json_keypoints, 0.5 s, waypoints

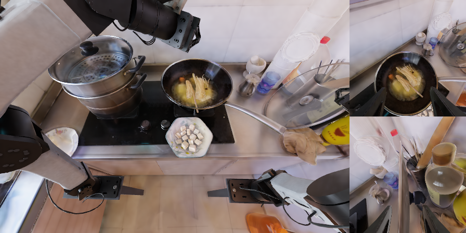R 268 -564 244, 85 -32 -43, -48 -80 -35, 49. L 349 -33 394, 64 -57 -52, -66 -75 0, 67. Camera -25 -9 569, 53 2 -85, 2 -100 -1
{"right": {"points": [166.4, -525.9, 294.8, 284.4, -536.8, 255.6, 251.3, -592.0, 231.5]}, "left": {"points": [272.1, 35.0, 456.1, 320.5, -65.7, 394.2, 378.2, 0.0, 394.2]}}

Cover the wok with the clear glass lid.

{"right": {"points": [170.5, -526.1, 293.7, 288.5, -537.7, 255.1, 255.9, -592.4, 231.5]}, "left": {"points": [272.1, 35.0, 456.1, 320.3, -66.0, 394.3, 378.4, 0.2, 394.2]}}
